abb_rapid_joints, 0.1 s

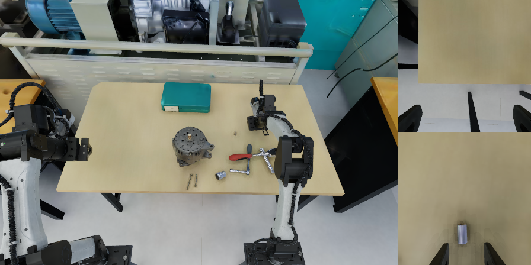R joints -2 131 101 -30 -5 -10, 558 -312 36, 51 8 -86, 16 -99 0, 36. L joints 13 77 98 -85 7 12, 271 349 303, 46 -2 -89, -3 -100 1, 94. Camera -99 -23 948, 56 -2 -83, -2 -100 1
T_ROB_R: MoveAbsJ [-1.6,130.9,101.0,-29.6,-5.3,-9.5], vmax, fine, tool0;
T_ROB_R: g_MoveTo 36.3;
T_ROB_L: MoveAbsJ [12.5,76.5,97.9,-84.7,7.1,12.4], vmax, fine, tool0;
T_ROB_L: g_MoveTo 94.0;

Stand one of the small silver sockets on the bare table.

T_ROB_R: MoveAbsJ [-1.5,132.9,105.0,-32.6,-6.0,-10.7], vmax, fine, tool0;
T_ROB_R: g_MoveTo 35.7;
